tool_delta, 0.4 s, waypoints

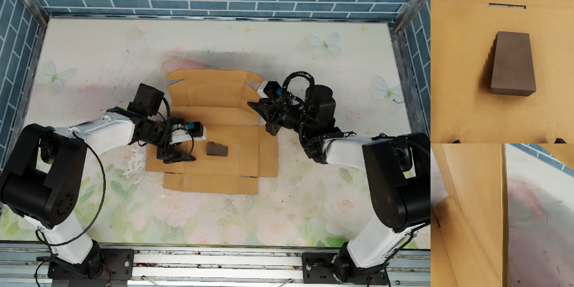R 101 751 400, -80 32 51, 52 -4 85, 2. L -63 821 303, 69 73 -2, 2 -5 -100, 63. Camera 839, 0 93 36, 100 0 0

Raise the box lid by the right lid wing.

R500504499498500500498 L523498489501511506499
